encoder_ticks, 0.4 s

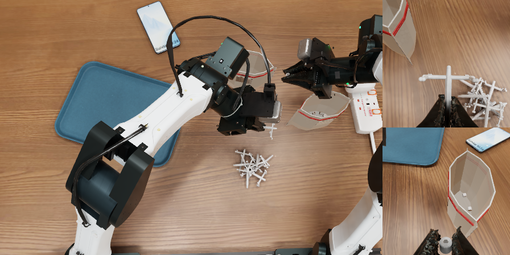R joints -12 114 85 -56 -56 -86, 404 -193 147, 23 80 -55, 97 -26 3, 8. L joints -38 119 92 -46 42 60, 295 -119 125, -23 -67 -71, -96 27 6, 4. Camera 30 40 900, 32 -1 -95, -3 -100 0
1906,3347,3020,1411,1406,1071,8,1619,3401,3100,1528,2525,2728,4

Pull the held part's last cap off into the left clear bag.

1984,3410,3096,1487,1424,1219,0,1545,3317,2971,1560,2370,2697,0
